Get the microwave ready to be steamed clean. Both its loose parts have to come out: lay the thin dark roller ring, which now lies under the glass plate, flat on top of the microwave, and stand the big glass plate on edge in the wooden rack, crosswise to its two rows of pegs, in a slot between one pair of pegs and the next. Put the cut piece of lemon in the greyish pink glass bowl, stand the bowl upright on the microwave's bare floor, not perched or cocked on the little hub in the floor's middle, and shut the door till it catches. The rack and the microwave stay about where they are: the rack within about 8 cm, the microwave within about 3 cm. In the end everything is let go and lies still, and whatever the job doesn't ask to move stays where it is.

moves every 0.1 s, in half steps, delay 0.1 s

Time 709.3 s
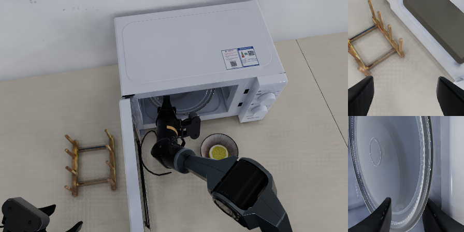C566 R493705352498555584499584445031 L440665264531578555587500451066

R552498515503520496500
R546496516503516496500
R534496511503512496500
R527496510503508496500
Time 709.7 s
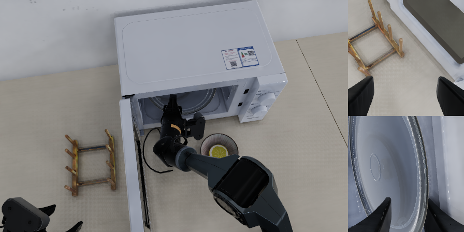C566 R498706353504555583495583445031 L440665264531578555587500451066

R523494509503508496468
R521496508503506496468
R520488512505506497483
R518482514505504497490
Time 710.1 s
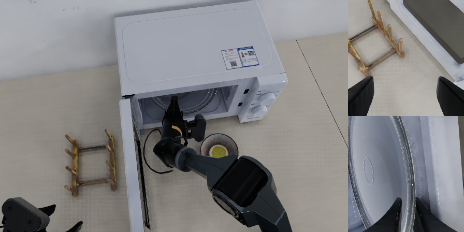C566 R499708352506556582494583444010 L440665264531578555587500451066

R518482514505504497490
R516482513505504497490
R516482513505504497490
R518482514505504497490
R516482513505504497490
R516482513505504497490
R516482513505504497490
R516482513504504499490
R516482513504504499490
R516484513504504499490
R509488506504502499490
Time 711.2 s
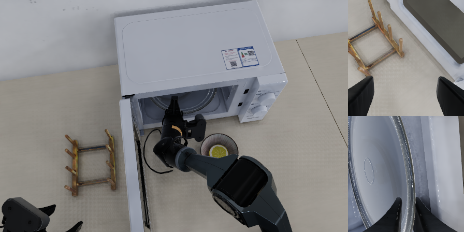C566 R499708352506556582495583444011 L440665264531578555587500451066

R502490500504500499490
R507476497510500500490
R513458495516498499490
R516442491523496497490
R515434487525494497491
R515422468523486497492
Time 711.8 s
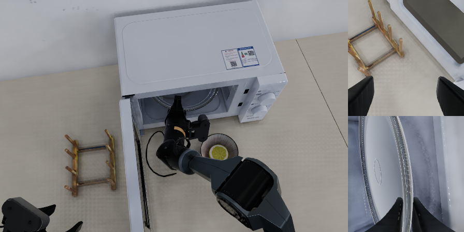C566 R502703351506551586495586450008 L440665264531578555587500451066

R516402452523476499493
R523388427522468501493
R525384407520460502493
R532398386516456503493
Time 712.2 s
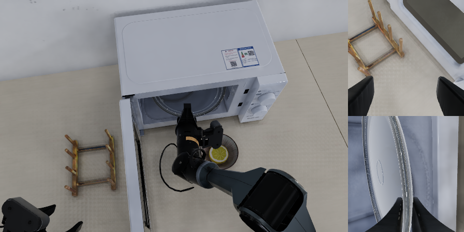C566 R508696341497548588502588452008 L440665264531578555587500451066

R538414375510454502493
R547434369506452499493
R556448367505450497492
R571466372505446487493
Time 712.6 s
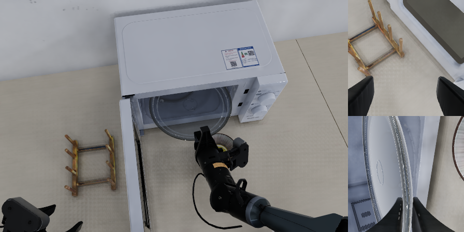C566 R517687319475550583514586452008 L440665264531578555587500451066

R582480378507442477493
R577470395509442467493
R564454409510442459493
R539402430514444454493
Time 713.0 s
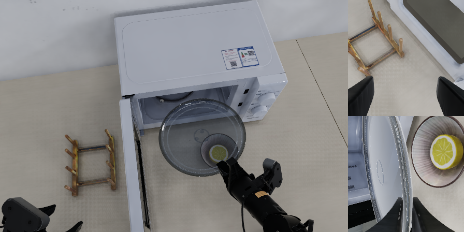C566 R531686298457557570537582456008 L440665264531578555587500451066

R519358447516446452493
R506316469523456458493
R501300484529466467493
R493296507533476478493
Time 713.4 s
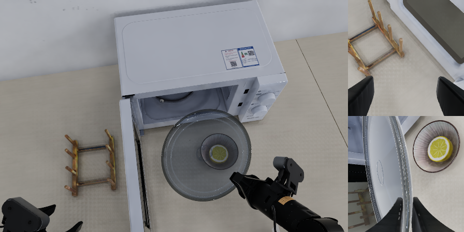C566 R536669288454567558569568476008 L440665264531578555587500451066

R483294523535480487493
R461298541538476494493
R441308549539472498493
R404330552535460501493
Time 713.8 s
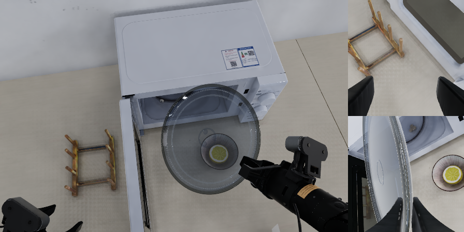C566 R535640291455565562581559497008 L440665264531578555587500451066

R373350550530450502493
R345384540526442501492
R328408530522438501492
R321434518523438499492
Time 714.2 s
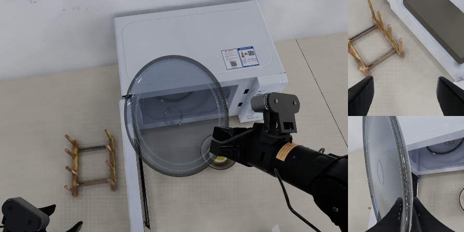C566 R516624299443563553581552526008 L440665264531578555587500451066

R318448512523440497492
R316460503527442495492
R316466499531444496492
R325476495535444497492
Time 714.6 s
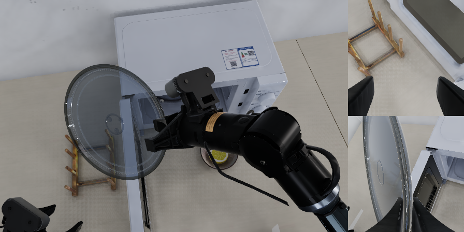C566 R488624302435567535572540557008 L440665264531578555587500451066

R334482494540446496492
R352486496544448497493
R366488497547450497493
R389490502549452498492
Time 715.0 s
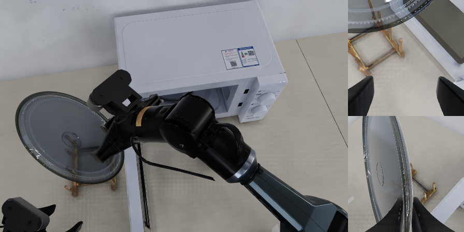C566 R463632303434571525553519583008 L440665264531578555587500451066

R407488505551454498493
R428484512549458500493
R442480515547464501493
R456474514542470505493
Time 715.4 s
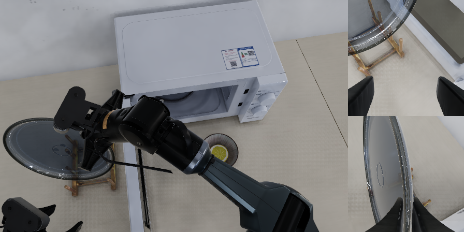C566 R451642306438575523528494596008 L440665264531578555587500451066

R465470513540474506493
R470466508533480509493
R473466505527484510493
R476464499518490512493
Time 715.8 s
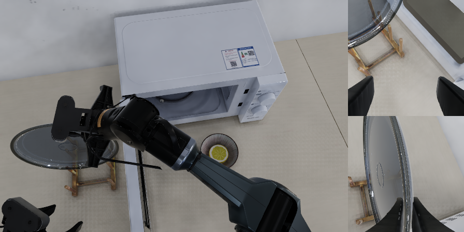C566 R448647310440576526511476596008 L440665264531578555587500451066

R476462495514492513493
R477454491509496516493
R478448489506498520493
R480444488506500522493
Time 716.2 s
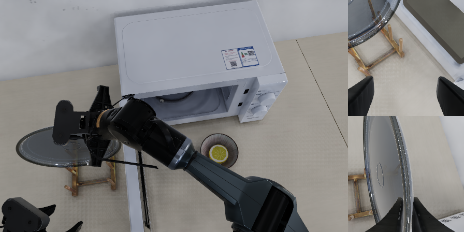C566 R448650311442577527506471596008 L440665264531578555587500451066

R480442488506500522493
R480442488506500522493
R480440486506500522493
R484446489504500519493
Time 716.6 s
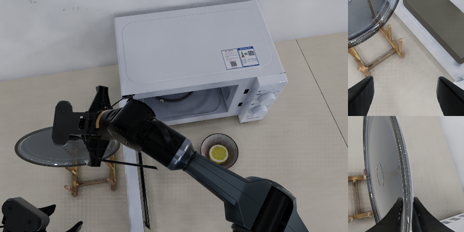C566 R447649311441576528506470595008 L440665264531578555587500451066

R489456492503500515493
R495474497500500508493
R496488497
R498496500
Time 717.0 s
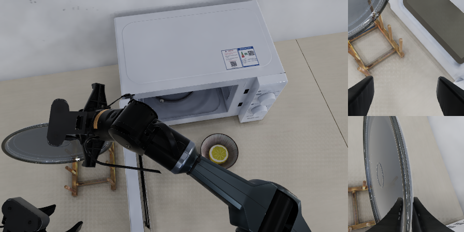C566 R445643310436571529508468595008 L440665264531578555587500451066

hold
hold
R500504500
R502506500
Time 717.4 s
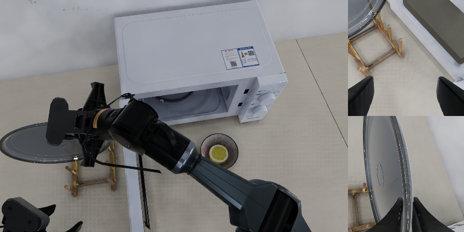C566 R445642310435570529509469595008 L440665264531578555587500451066

R502506500
R502506500
R500506500
R500504500
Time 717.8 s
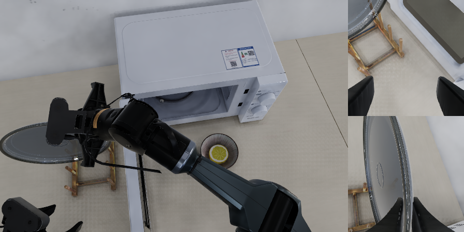C566 R445642309435571529508469595008 L440665264531578555587500451066

hold
hold
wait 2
R502502502503504496493
R503504505507506493493
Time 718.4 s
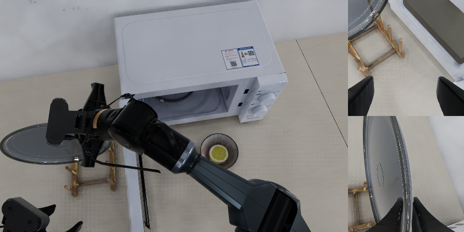C566 R445643309436571529508469595008 L440665264531578555587500451066

R505522505509506487493
R505538507508506481493
R503556507506504479493
R503570507505504476493
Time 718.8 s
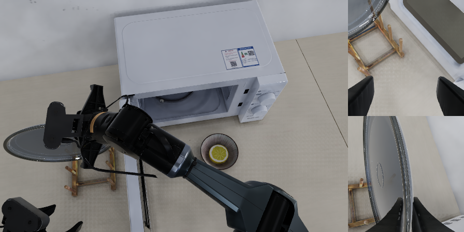C566 R445645310440573533509465593008 L440665264531578555587500451066

R503574507505502476493
R505576505505502476493
R505570505506502479493
R505564507506502481493
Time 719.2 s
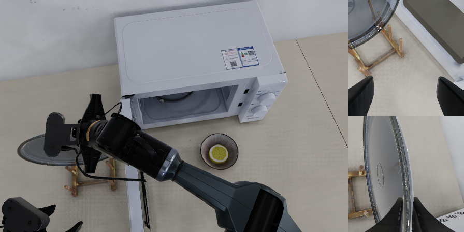C566 R445655310448579534506464593008 L440665264531578555587500451066

R503552507505502485493
R503540507506500489493
R503532507506500491493
R503528507506500493493
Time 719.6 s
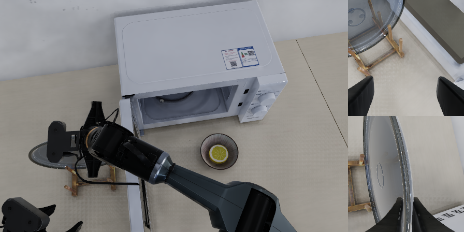C566 R445663310454582535503463593008 L440665264531578555587500451066

R503522507506500493493
R505520505506500493493
R505514505505500495493
R505512505503500495493
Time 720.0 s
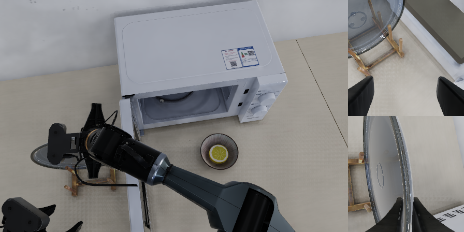C566 R445665310455582535503462592008 L440665264531578555587500451066

R505510505503500495493
R505508505503500495493
R505506505
R505504503
